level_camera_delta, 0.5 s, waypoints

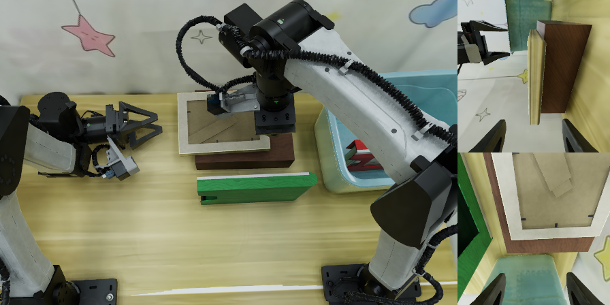R 103 565 263, 13 99 3, -4 -2 100, 64. L -140 647 281, 99 2 14, -2 100 -2, 60. Camera 721, 3 95 32, 100 -3 0

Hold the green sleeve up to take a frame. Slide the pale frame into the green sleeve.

R487456379497499515499 L500500500500500500500
